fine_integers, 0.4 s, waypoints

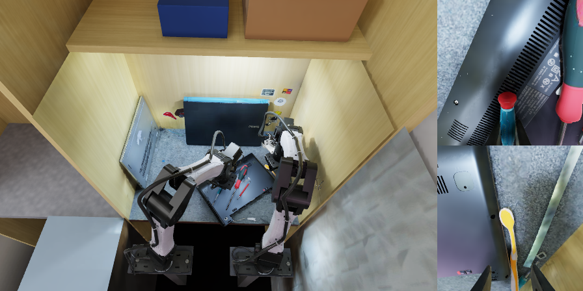R 363 -251 68, 3 -1 -100, 46 -89 2, 38. L 292 -32 36, 13 -9 -99, -42 -91 3, 13. Camera -146 -5 973, 56 -1 -83, 2 -100 2
36324,-25092,6803,30333,7442,371,3835,29247,-3232,3580,30005,-6650,2214,1347

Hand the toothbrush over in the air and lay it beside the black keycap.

36955,-25992,6091,30195,8545,65,3902,29443,-3030,3801,30209,-6563,2504,0
